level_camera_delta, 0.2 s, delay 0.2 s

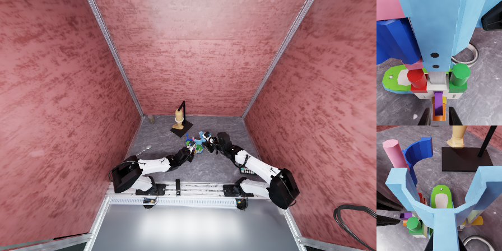R 129 695 415, -66 54 53, 60 -5 80, 14. L 42 755 378, 53 52 67, 80 -4 -60, 20. Camera 873, 1 77 64, 100 -1 0

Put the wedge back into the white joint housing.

R500500500500500500486 L486485482500500500501
